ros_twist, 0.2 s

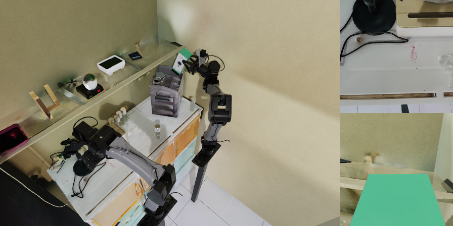R 342 -422 378, 95 12 29, 10 -99 12, 54. L 276 262 253, 46 -2 -89, -2 -100 2, 92. Camera -212 374 946, 45 -52 -73, -76 -65 0

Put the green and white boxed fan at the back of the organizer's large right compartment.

right_twist: {linear: {x: 0.012, y: 0.000, z: -0.020}, angular: {x: 0.02, y: 0.03, z: 0.01}}
right_gripper: {position: 0.013}
left_twist: {linear: {x: 0.000, y: 0.000, z: 0.000}, angular: {x: 0.00, y: 0.00, z: 0.00}}
left_gripper: {position: 0.092}
